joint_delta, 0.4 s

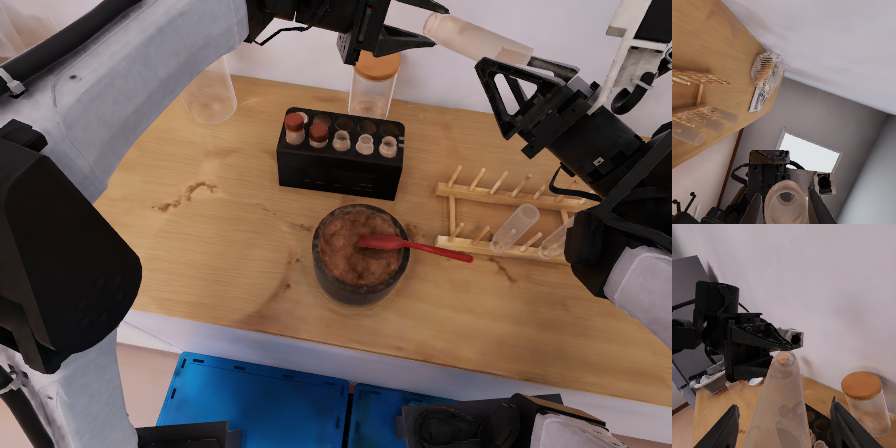R joints -18 73 32 57 -56 37, 352 -198 311, 76 63 16, 63 -67 -38, 59. L joints -25 121 117 -27 63 -81, 415 -137 314, -3 -97 -24, 32 -23 92, 27. Camera 52 0 556, 46 -7 -89, -7 -100 4

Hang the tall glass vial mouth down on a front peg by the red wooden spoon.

R503505507503506500501 L500500500500500500493
